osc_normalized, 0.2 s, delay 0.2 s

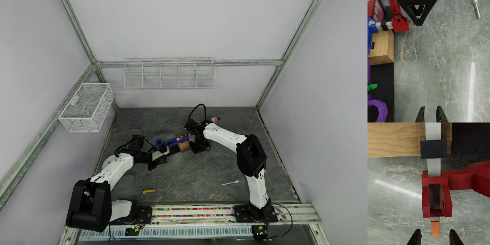R 316 -40 74, 2 2 -100, 38 -93 -1, 31. L 242 150 117, 18 -75 -64, -97 -25 1, 13. Camera -114 58 871, 64 -2 -77, -2 -100 1

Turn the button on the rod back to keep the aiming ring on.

[-0.001, -0.001, -0.002, 0.000, 0.000, 0.000, 0.34, 0.000, 0.000, 0.000, 0.000, 0.000, 0.000, 0.72]
